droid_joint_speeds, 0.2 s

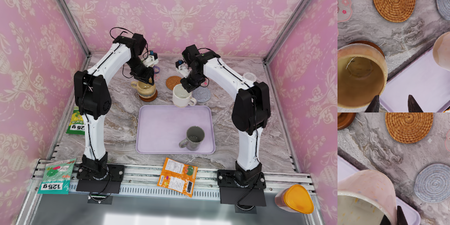R joints 31 117 104 -61 -2 -10, 391 -69 134, 22 16 -96, 64 -77 1, 8. L joints -16 122 114 -74 19 12, 408 124 147, 3 -35 -94, -50 -82 29, 35. Camera -151 -1 841, 49 3 -87, 5 -100 0

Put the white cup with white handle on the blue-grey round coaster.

[-0.23, 0.10, 0.15, -0.06, -0.02, -0.09, 1.00, -0.12, -0.20, -0.31, 0.20, -0.04, 0.01, 0.63]
